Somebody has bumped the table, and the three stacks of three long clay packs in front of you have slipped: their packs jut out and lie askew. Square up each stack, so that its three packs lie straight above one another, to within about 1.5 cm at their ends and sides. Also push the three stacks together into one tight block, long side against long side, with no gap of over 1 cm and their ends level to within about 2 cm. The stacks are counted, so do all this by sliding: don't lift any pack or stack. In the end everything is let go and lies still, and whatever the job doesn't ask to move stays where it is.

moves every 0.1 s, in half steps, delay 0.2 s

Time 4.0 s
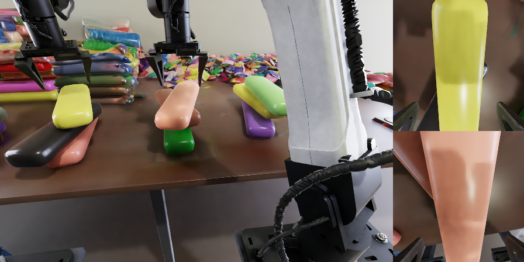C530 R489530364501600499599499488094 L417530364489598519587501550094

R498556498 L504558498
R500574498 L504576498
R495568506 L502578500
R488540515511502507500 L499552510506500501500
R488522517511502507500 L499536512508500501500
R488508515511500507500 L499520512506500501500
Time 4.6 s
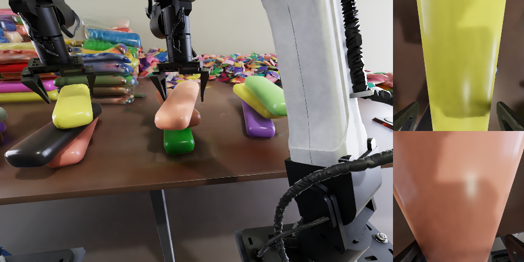C530 R491541361504600494599495488094 L417539362489598515587502549094

R493504509510500505500 L499516508
R495504506508500505495 L500514504502500500495
R496502504506500503495 L500514500502500500495
R498500504506500503492 L500514500502500500492
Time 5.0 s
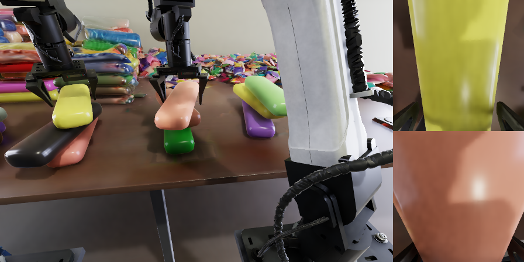C530 R490543363503600496599497488093 L417541364489598518587501549093

R498498504506500503492 L500514498500500500492
R498498502506500503492 L500510498500500500492
R498494502504500502492 L500504500502500500492
R498490502506500503492 L500502500500500500492
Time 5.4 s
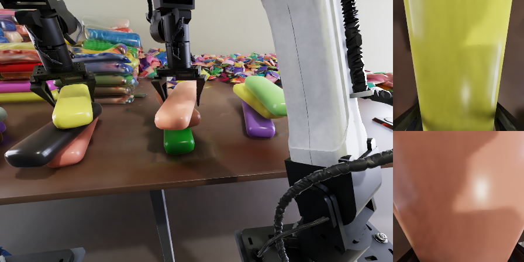C530 R490544363502600497599497488083 L417543364489598518587501549082

R500488504506500503492 L500500498500500500492
R500488502504500502492 L500498500500500500492
R502492500502500500492 L500498498500500500492
R502498500500500500492 L498498498500500500492
